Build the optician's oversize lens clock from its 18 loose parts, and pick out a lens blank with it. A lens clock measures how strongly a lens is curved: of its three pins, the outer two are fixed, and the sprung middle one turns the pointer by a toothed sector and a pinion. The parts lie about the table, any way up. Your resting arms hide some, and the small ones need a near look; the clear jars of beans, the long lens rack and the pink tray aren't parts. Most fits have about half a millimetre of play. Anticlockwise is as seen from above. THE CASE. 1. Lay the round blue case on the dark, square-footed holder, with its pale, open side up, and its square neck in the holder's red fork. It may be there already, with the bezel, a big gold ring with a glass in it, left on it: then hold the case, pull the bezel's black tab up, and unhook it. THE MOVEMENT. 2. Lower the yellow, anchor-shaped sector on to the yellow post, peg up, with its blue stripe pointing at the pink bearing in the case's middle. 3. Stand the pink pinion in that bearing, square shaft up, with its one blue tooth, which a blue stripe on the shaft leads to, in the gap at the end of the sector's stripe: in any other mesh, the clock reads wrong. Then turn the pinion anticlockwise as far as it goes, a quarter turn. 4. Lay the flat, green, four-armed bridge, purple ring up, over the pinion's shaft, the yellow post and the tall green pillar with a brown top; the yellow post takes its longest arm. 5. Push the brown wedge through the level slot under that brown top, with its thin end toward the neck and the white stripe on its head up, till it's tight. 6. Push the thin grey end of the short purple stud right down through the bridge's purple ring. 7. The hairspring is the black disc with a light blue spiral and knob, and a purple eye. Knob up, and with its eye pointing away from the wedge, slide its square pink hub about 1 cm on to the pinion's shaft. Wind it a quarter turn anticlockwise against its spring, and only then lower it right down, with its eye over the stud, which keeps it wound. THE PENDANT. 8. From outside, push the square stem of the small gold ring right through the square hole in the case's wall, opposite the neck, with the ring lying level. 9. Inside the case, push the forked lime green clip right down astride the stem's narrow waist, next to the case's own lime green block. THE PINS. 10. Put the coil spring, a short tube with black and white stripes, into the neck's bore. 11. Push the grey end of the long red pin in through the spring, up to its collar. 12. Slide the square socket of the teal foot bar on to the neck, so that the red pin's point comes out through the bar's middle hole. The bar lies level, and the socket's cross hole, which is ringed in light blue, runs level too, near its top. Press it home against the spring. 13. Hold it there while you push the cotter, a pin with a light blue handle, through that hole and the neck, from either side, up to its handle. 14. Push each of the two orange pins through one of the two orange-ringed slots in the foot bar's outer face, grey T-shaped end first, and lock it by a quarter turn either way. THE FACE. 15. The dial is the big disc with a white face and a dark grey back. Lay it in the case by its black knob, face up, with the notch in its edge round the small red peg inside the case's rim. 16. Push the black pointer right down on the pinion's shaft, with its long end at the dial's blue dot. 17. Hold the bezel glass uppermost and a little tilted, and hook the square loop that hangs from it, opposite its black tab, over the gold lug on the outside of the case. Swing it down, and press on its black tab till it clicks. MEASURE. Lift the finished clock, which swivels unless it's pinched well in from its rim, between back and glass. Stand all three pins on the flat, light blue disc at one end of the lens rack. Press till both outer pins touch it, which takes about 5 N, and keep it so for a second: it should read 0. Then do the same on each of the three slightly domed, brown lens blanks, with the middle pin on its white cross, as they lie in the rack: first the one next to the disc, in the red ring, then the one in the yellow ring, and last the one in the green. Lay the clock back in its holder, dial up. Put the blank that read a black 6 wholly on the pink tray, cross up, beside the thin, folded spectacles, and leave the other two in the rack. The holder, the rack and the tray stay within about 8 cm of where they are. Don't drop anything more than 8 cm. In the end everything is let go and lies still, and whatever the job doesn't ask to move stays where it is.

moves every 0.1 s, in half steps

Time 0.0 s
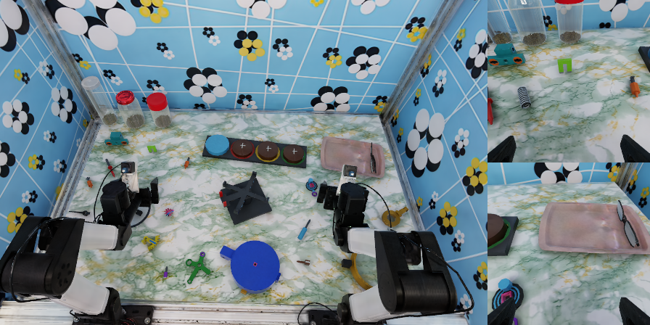C557 R574706366519547586598495481093 L416705370501540592600502498093

L507480510504502502495
L511460517510506503495
L536424531517516509491
L558386548523526514493
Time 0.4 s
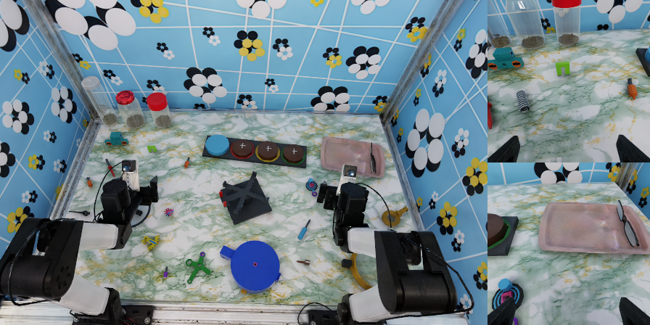C557 R574706366519547586598495481093 L418701372502538592600504496084

L594370547520540525490
L617378537513550533494
L639414507499562542491
L647444487490568549494
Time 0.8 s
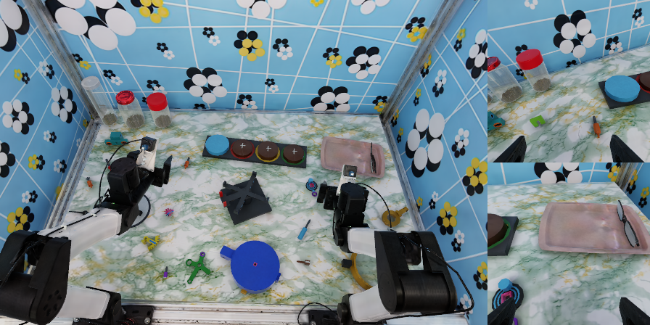C557 R574706366519547586598495481093 L437681379521531593594520473073

L649474459482574556491
L650488440478580560494
L642506415476584560492
L633518398474586560495
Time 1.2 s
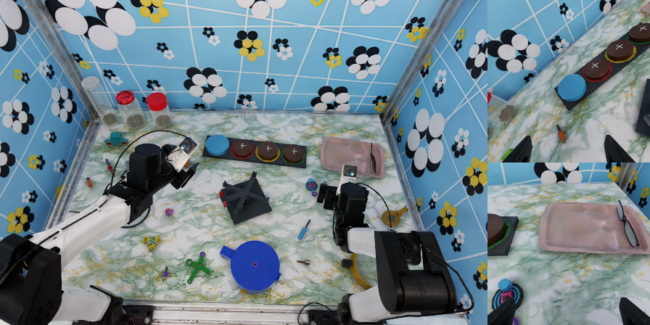C557 R574706366519547586598495481093 L461678371544547577568539438063

L617534379472588560492
L604542366470588558494
L583558355466588557492
L567574347462588555495
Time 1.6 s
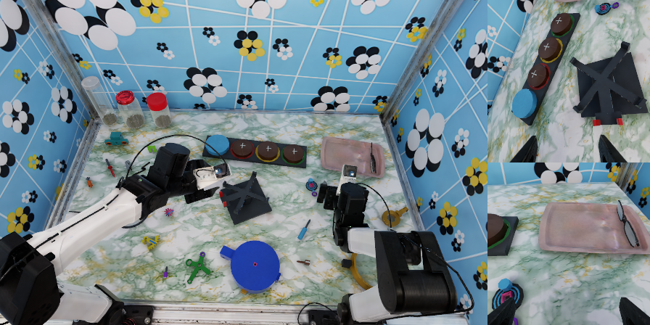C557 R574706366519547586598495481093 L478682353555568548523543413053

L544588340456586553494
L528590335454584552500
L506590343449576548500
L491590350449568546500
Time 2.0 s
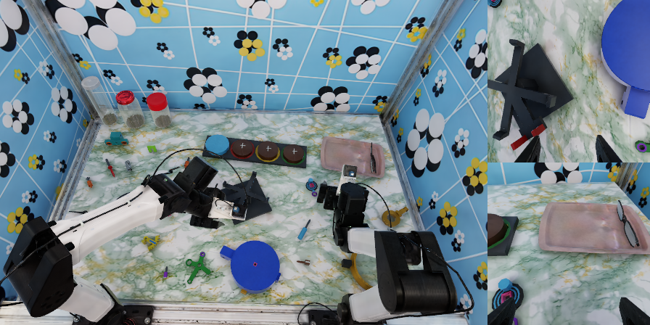C557 R574706366519547586598495481093 L484696332546588511478523405049

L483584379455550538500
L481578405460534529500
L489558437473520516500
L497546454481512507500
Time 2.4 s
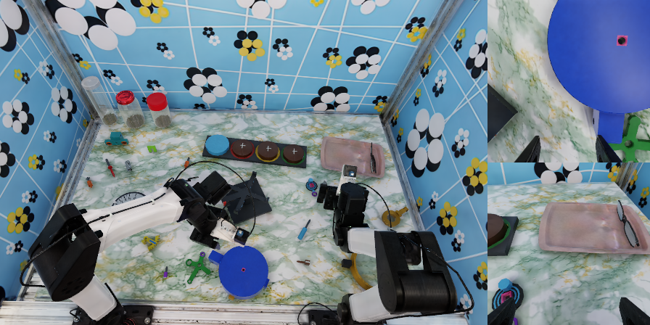C557 R574706366519547586598495481093 L482708320532594491461504408049

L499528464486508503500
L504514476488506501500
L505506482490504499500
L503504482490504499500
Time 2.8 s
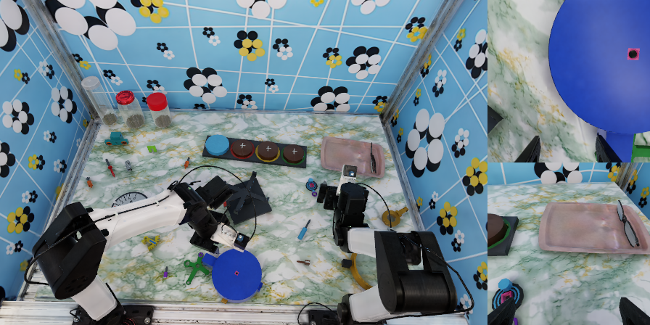C557 R574706366519547586598495481093 L482711319530595489459502409049

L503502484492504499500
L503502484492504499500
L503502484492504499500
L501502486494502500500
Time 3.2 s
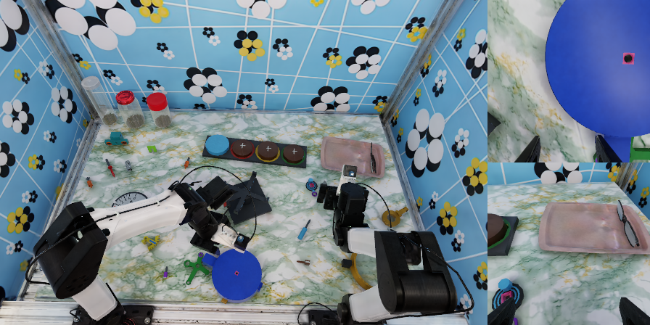C557 R574706366519547586598495481093 L482711318531594487458501409049

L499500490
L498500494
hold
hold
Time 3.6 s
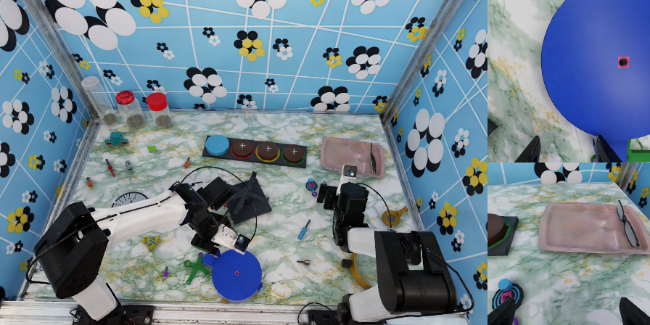C557 R574706366519547586598495481093 L483711317531594485458500409049

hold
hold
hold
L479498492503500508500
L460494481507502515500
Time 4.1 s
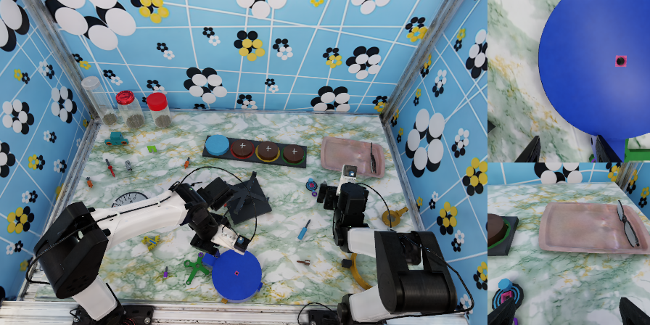C557 R574706366519547586598495481093 L482711316529594485457499410049

L442494470512502523500
L431490469516502525500
L440490478516502523500
L459508491513500517500
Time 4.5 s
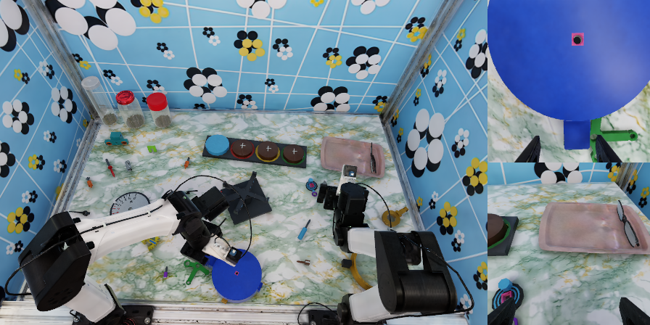C557 R574706366519547586598495481093 L475710310520597487455498411049

L474522498511498513500
L482526499509498509500
L492522507508496505500
L501520514510496501500
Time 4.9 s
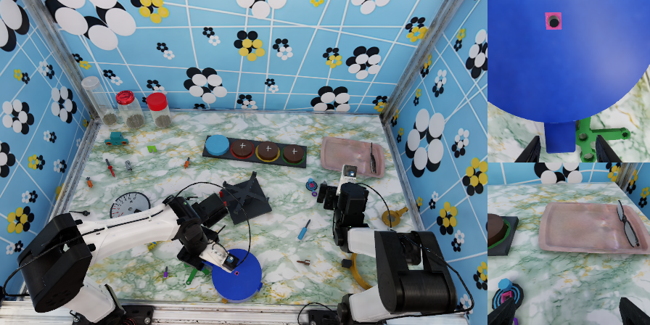C557 R574706366519547586598495481093 L472714308515598487455496411049

L503522514508496499500
L501522512508498501500
L501520510506498502500
L503520510508498501500
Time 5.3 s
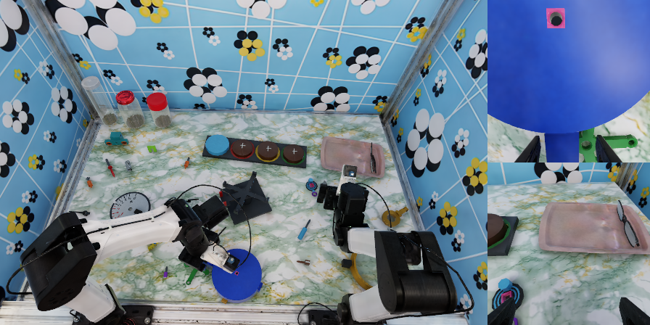C557 R574706366519547586598495481093 L472716308516598488455496411049

L501522510508498501500
L501518510506498502500
L499512512506498502500
L499506512506496502500
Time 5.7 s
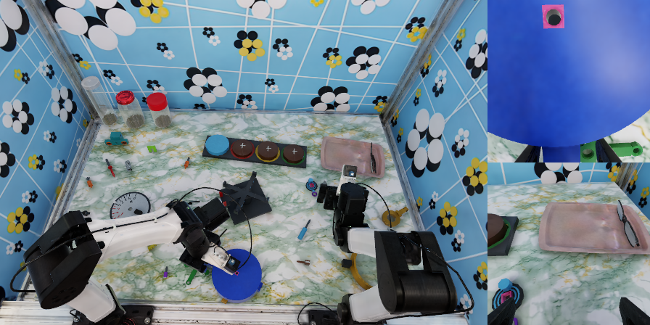C557 R574706366519547586598495481093 L473718308516598488454496411049

L499504512506496502500
L497504510506498502500
L497504510506498502500
L497504510506498502500
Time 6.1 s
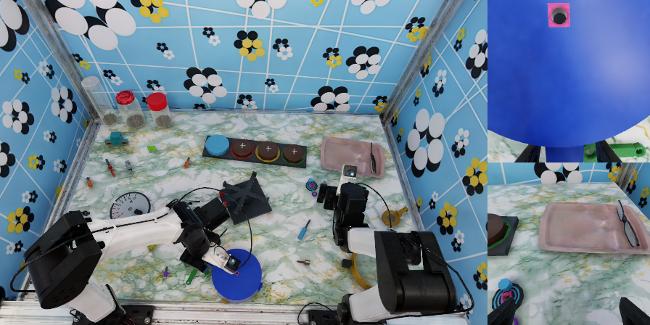C557 R574706366519547586598495481093 L473718309516598489455498411049

L496502506
L498502504
hold
hold
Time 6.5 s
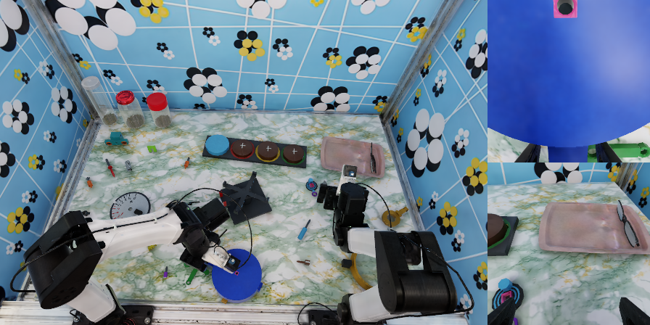C557 R574706366519547586598495481093 L472719310515598491456499410049

hold
L500498500500500500460
L500498498500500500460
L500498498500500500470
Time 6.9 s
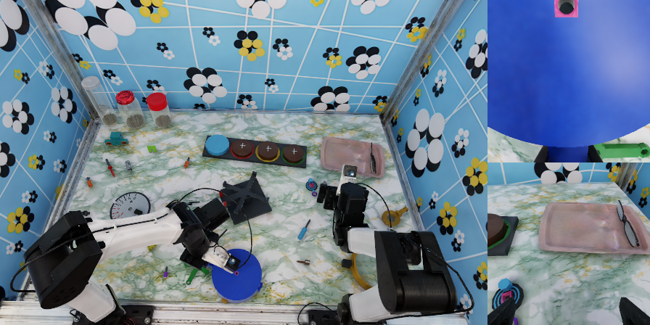C557 R574706366519547586598495481093 L472719310515598491456499410026

L500498498500500500475
L500498498500500500475
L500498500500500500475
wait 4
L502480500
L500464500
L500442500
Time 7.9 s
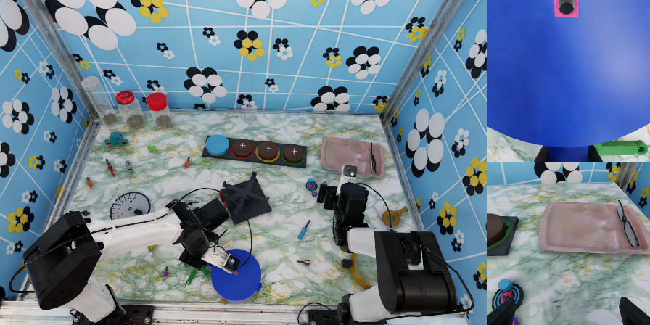C557 R574706366519547586598495481093 L472718309514599491456498410026

L504426502
L508426503
L504436500
L500460496
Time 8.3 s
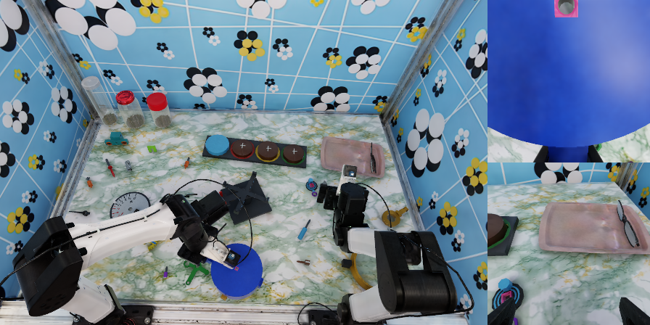C557 R574706366519547586598495481093 L472709310515599493456500410026

L500474496
L504480498
L506482502
L510480503
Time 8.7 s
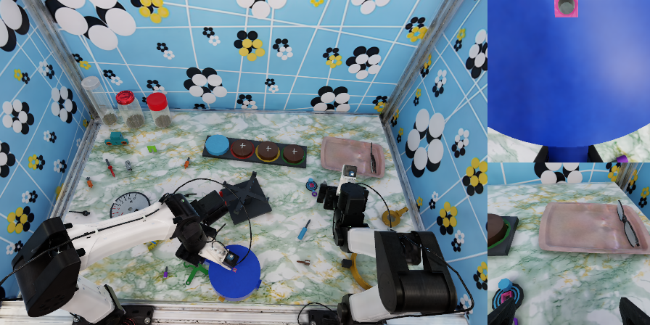C557 R574706366519547586598495481093 L471708309513599491456498410026

L510480505
L510482505
L508488501
L504496500
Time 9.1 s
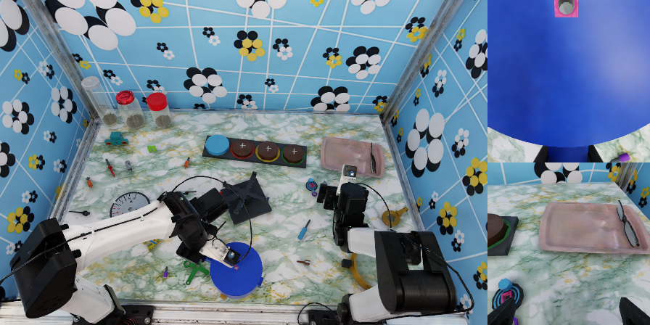C557 R574706366519547586598495481093 L472706310515599493456500410026

hold
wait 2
L514500503499488490490
L527500510498474480490
L548494518497450462490
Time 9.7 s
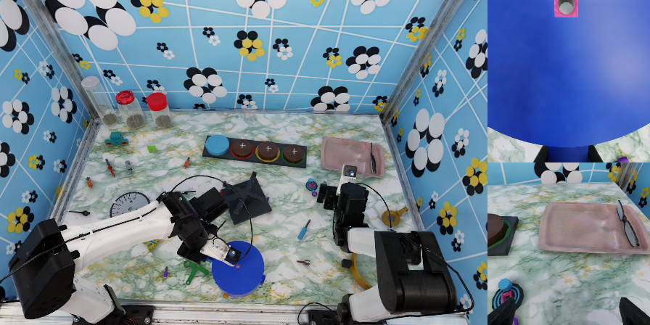C557 R574706366519547586598495481093 L474705310519598493461501408026

L564492525496432448490
R483490509504492506486 L573480533489422435490
R463480517509484511486 L581468540484418427490
R428458530516468523480 L586448544478418417490
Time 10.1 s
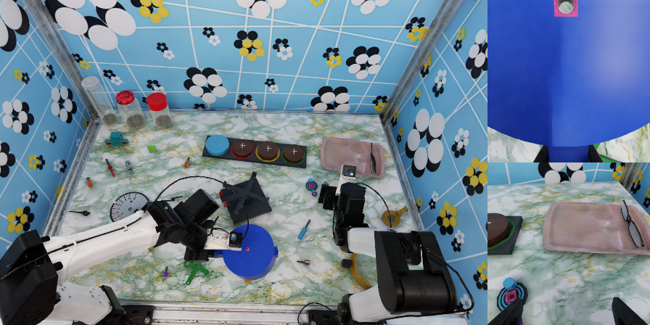C557 R572706367515547587599497485077 L481704312545589500496502400026

R397434540525456532488 L586434544473422412490
R369406542531442540484 L579414536467430406490
R352386537535434543490 L571398535464436402490
R347376522536430545486 L558380524458446399490
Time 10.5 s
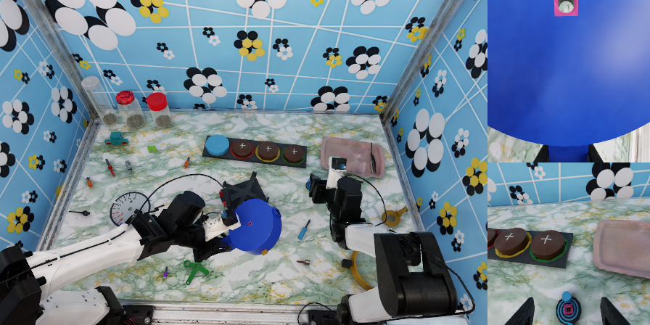C557 R555698372485538591598514511057 L489696315574567508529480406026

R344372508533426544491 L547366516456456395490
R348372485531422542488 L528352498452468393490
R351370469529420540492 L513342485450480392490
R356370447527416536487 L496344468452494399490
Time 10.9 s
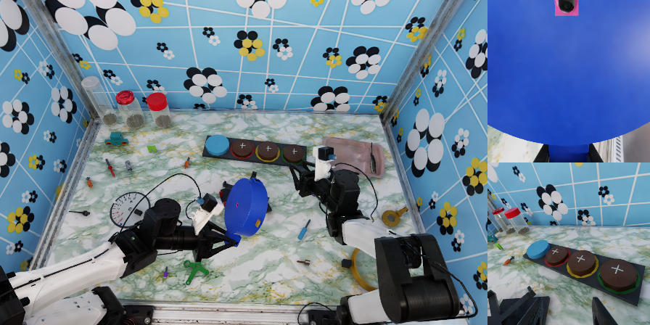C557 R534683371447521582584528547042 L491682312594532510528442424026

R360370432527412534491 L485350459459504407490
R371372412524410530485 L481374461472508426490
R380376397524408526490 L479396465481510441490
R395386380522406520487 L485422481495506460490
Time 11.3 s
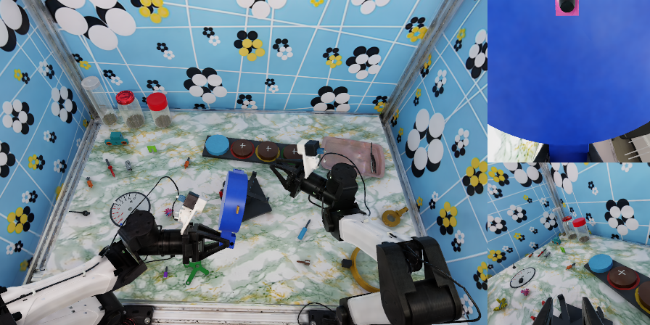C557 R518669362419506559557532575026 L489670307600506505508423437026

R408392371521406516492 L489446493502502472490
R425414381519418511500 L492462501507498481490
R434430393516430505500 L492474505509496485490
R444452426510452503500 L492480507509494487490
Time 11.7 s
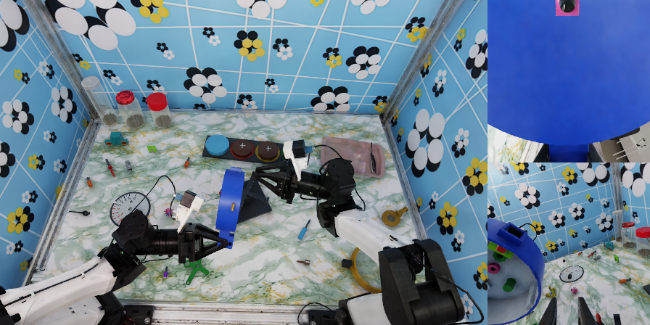C557 R505657346402496521519527594019 L488665305600499502500420440026

R452466453506470502500 L494482506511494489490
R472478478502486502500 L494482506511494489490
R485486491500494500500 L496482506511494491490
R494490498 L498482506509494491490
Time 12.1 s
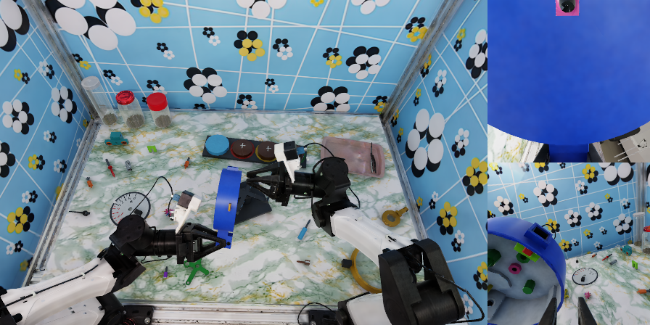C557 R499654340401495509508524597019 L488664305600495502498421438026

R496490498 L498488506506496496490
R496490498 L500492504
R496490498
R496490498
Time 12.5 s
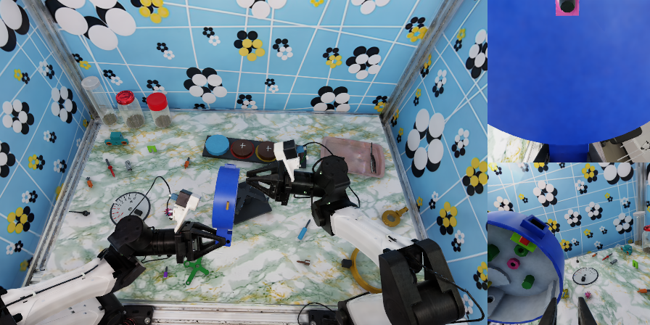C557 R499653341401495509507525597019 L488663306600494504497423437026

R498492496
R498496496
hold
hold
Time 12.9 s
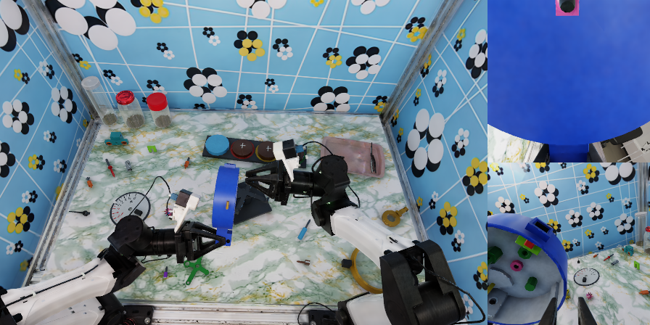C557 R499653340400495508507525597019 L488663306600494504498423437026

hold
hold
R488500501
R476500500500502502500
R478500502
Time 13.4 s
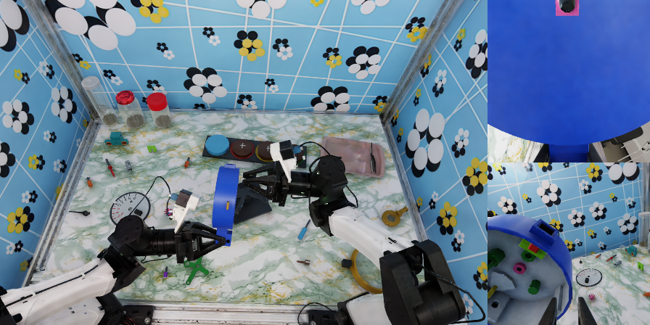C557 R497652339400495506505525597019 L488663306600494504498423437026

R479500510
R481502515500508502500
R483502515500506500500
R483506517498506500500
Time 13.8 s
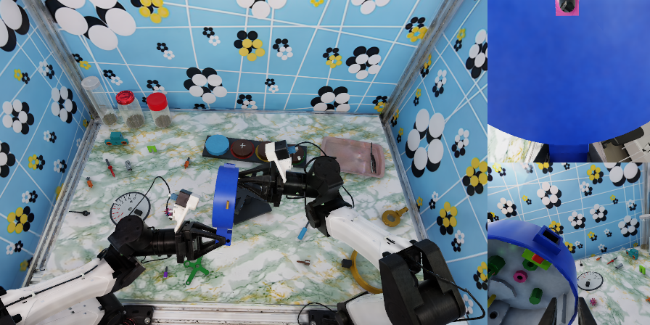C557 R494651339400494507506524597019 L487663306600494505499423437026

R481508515
R481510513
R481512513
R481512515
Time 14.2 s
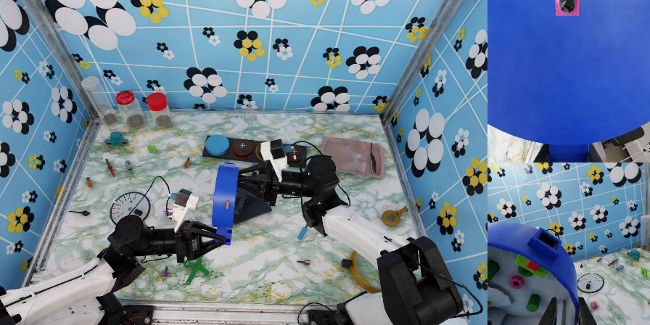C557 R491651339400494507505524597018 L487662306600494505498423436026

R483512515
R489512515
R495512514
R497512514
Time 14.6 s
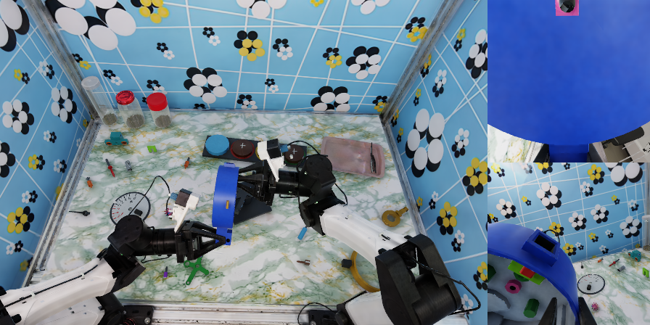C557 R490651339400494507505525597018 L488662306600494505498423436026

R497512514
R499510512
R498506506
hold
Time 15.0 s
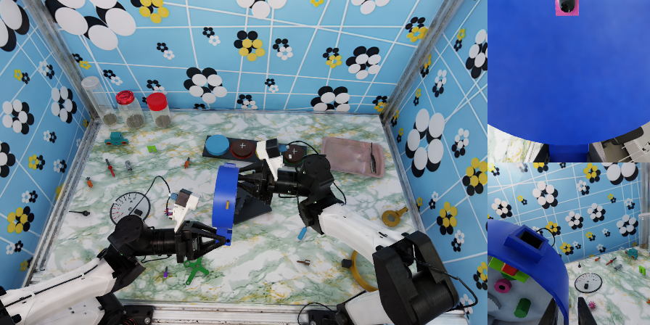C557 R490652340401494509507525596018 L488662306600494504498423436026

hold
R500500500500500500482
R500500500500500500482
R500500500500500500494
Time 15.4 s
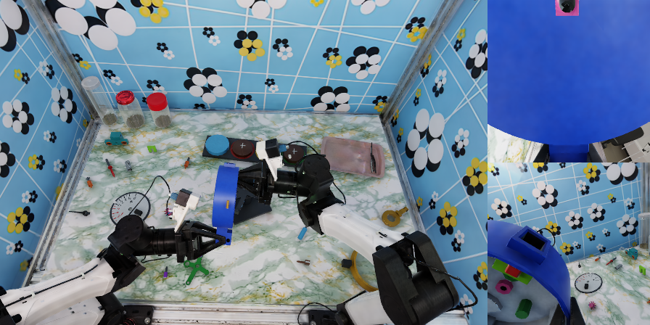C557 R489652340401494509507526596004 L488663306600494505499423437026

hold
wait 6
L500500500502500500518
L500500500502500498518
L500500500502500498516
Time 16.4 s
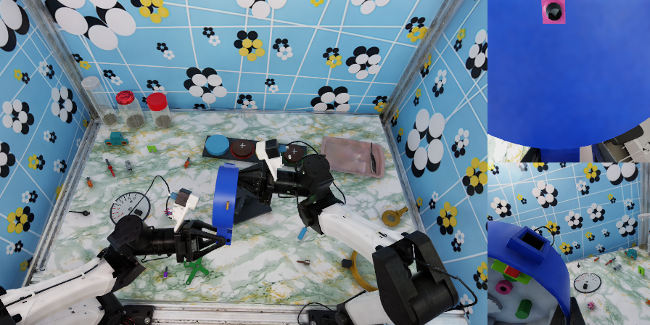C557 R489652340401495509508524597005 L488662306600493504497424435042

L500506502
L498510502
L498510500
L498510500
L500510500
L498510500
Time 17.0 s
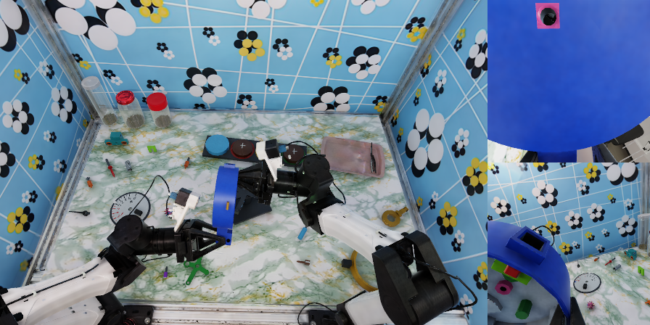C557 R489652340401495509508524597004 L488661306600492504497424435042

L500510500
L498510500
L498510500
L500508500
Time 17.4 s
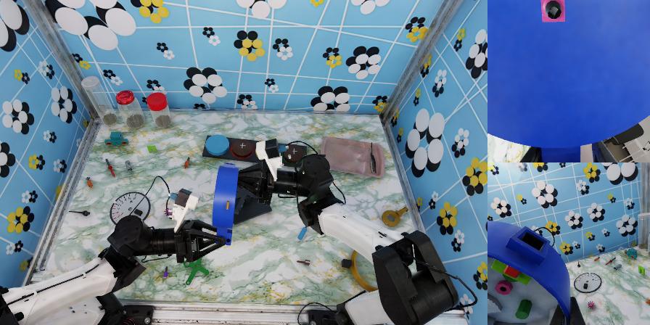C557 R489652340401495509507525597004 L488662306600493504497424435042

L500504500
hold
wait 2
L480502500
L460504499
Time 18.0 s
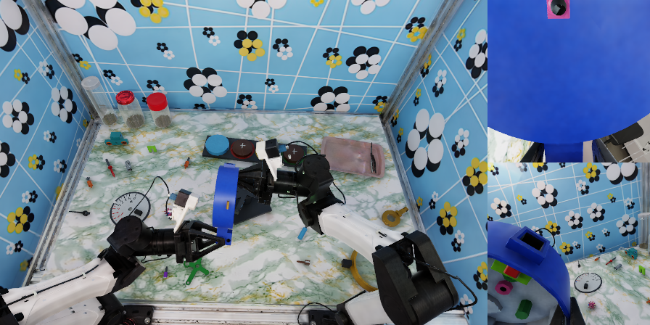C557 R489652340401495509507525596004 L486663307600493505498424436042

L438506499498500502500
L427506493
L439506519497494508500
L453508546497486512500
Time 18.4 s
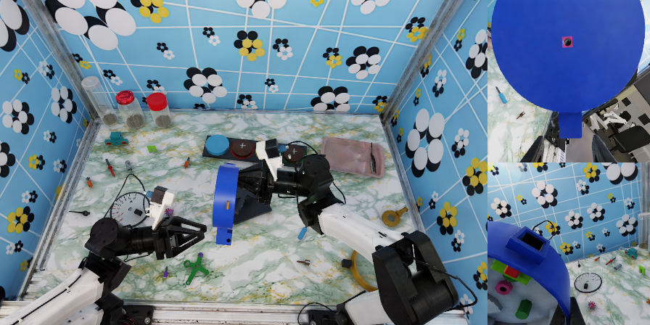C557 R489652340401495509507525596004 L475662310599492513502425434042

L464506587496472520500
L467496621502460524500
R494504521486506497497 L456494638504452530500
R487512539471512494497 L445502645505446536500
